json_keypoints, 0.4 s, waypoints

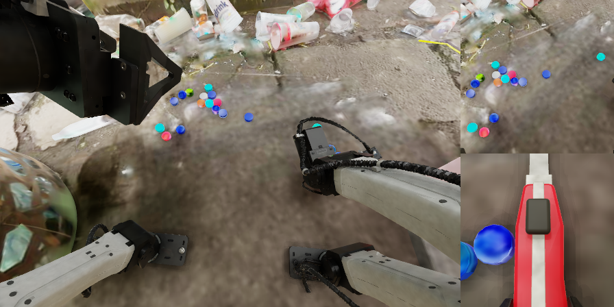R 241 -264 23, 32 -56 -76, -90 -43 -6, 35. L 222 121 412, 68 -33 -66, -44 -90 0, 94. Camera 57 -2 557, 38 7 -92, 9 -100 -4
{"right": {"points": [202.9, -195.9, 114.4, 266.0, -251.9, 24.7, 216.2, -275.4, 21.3]}, "left": {"points": [140.3, 161.2, 491.1, 196.6, 70.2, 412.4, 246.7, 172.6, 412.4]}}

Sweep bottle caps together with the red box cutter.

{"right": {"points": [220.1, -190.4, 99.9, 279.5, -245.3, 10.7, 264.4, -258.4, 10.9]}, "left": {"points": [139.6, 159.9, 491.1, 196.2, 69.3, 412.1, 246.3, 171.7, 412.8]}}
